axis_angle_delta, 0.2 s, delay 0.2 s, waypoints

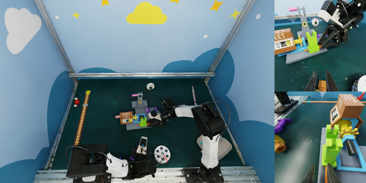R 301 -22 47, -20 87 -44, 98 20 -5, 23. L 168 22 89, 93 -25 -28, -26 -97 -2, 16. Camera -112 78 906, 63 -3 -78, -2 -100 2

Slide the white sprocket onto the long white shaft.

right position: 1.9 -3.4 0.4; rotation: -0.76 -0.35 -0.55 6.7; gripper: 2.4
left position: 0.0 0.0 -0.1; rotation: 0.70 -0.32 -0.64 0.6; gripper: 1.6
